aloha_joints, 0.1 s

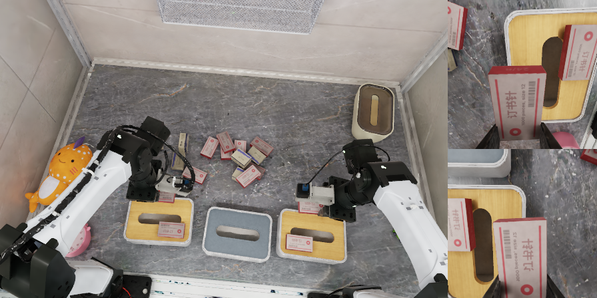R joints 10 81 62 -68 -15 -78, 233 -220 125, 0 28 -96, 100 -5 -1, 38. L joints -20 83 69 -75 1 70, 226 220 141, 0 -2 -100, -100 -2 0, 38. Camera -25 29 917, 45 2 -89, 9 -100 2
[-0.343, 1.446, 1.197, -1.308, 0.011, 1.230, 0.40, 0.171, 1.410, 1.077, -1.180, -0.270, -1.362, 0.41]

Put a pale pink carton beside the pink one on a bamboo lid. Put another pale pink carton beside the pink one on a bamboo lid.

[-0.285, 1.256, 1.018, -1.383, 0.005, 1.269, 0.23, 0.048, 1.170, 0.919, -1.287, -0.258, -1.459, 0.23]
